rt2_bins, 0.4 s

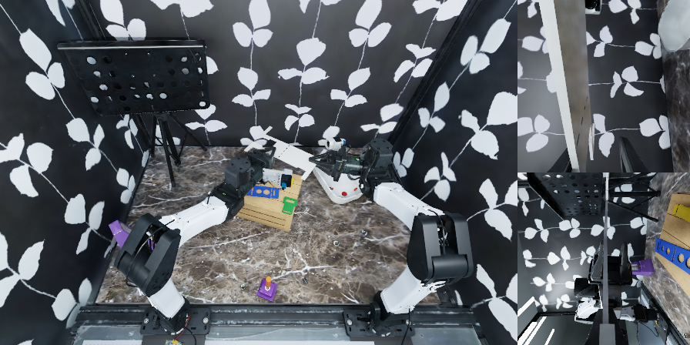R 392 -107 301, 17 99 0, -3 0 -100, 4. L 433 18 283, 82 -57 -6, -9 -2 -100, 34. Camera -120 63 871, 63 0 -78, 1 -100 1

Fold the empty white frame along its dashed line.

0 128 128 128 128 128 130 255 127 128 129 127 127 127 255
